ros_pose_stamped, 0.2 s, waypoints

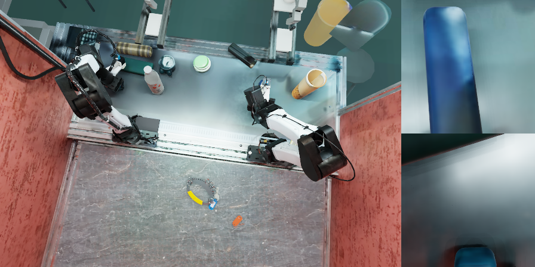R -233 -442 18, -9 3 -99, 34 94 0, 53. L -250 242 30, -61 22 -76, 14 97 18, 60. Camera 123 11 949, -19 -3 -98, -14 99 0
right_pose: {position: {x: -0.2329, y: -0.4420, z: 0.0182}, orientation: {x: -0.173, y: -0.984, z: -0.008, w: 0.049}}
right_gripper: {position: 0.0526}
left_pose: {position: {x: -0.2504, y: 0.2424, z: 0.0298}, orientation: {x: -0.035, y: -0.938, z: -0.106, w: 0.329}}
left_gripper: {position: 0.0602}

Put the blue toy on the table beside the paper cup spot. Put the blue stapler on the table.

right_pose: {position: {x: -0.2293, y: -0.4412, z: 0.0131}, orientation: {x: -0.165, y: -0.985, z: -0.009, w: 0.045}}
right_gripper: {position: 0.0455}
left_pose: {position: {x: -0.2550, y: 0.2307, z: 0.0301}, orientation: {x: -0.028, y: -0.939, z: -0.078, w: 0.334}}
left_gripper: {position: 0.0534}
